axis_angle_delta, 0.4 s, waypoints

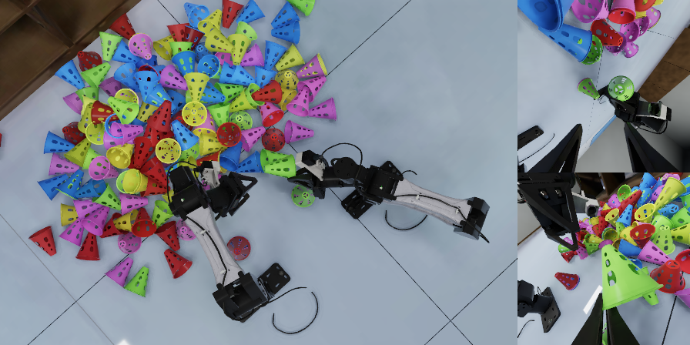R 190 -64 150, 61 69 -39, 55 -72 -42, 5. L 249 45 190, -29 -72 -63, 21 -69 69, 58. Camera 206 40 1499, 4 -3 -100, -67 -74 0

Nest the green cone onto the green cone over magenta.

right position: -0.5 1.1 1.4; rotation: 0.31 -0.62 0.72 5.9; gripper: 0.0
left position: 0.7 -2.7 1.0; rotation: -0.82 0.47 0.32 9.0; gripper: 5.8
